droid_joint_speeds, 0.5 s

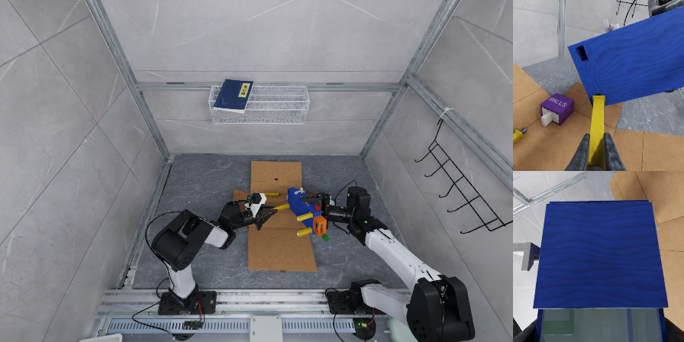R joints 9 66 37 0 -62 88, 265 -115 212, 28 93 -23, -46 -8 -89, 84. L joints -34 103 32 67 37 -7, 299 -12 146, 34 -94 -5, -92 -34 18, 11. Camera -114 64 889, 64 -1 -77, 0 -100 1

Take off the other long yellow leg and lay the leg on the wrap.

[0.00, 0.00, 0.00, 0.00, 0.00, 0.00, 0.25, 0.26, -0.16, -0.12, -0.15, 0.31, 0.09, 1.00]
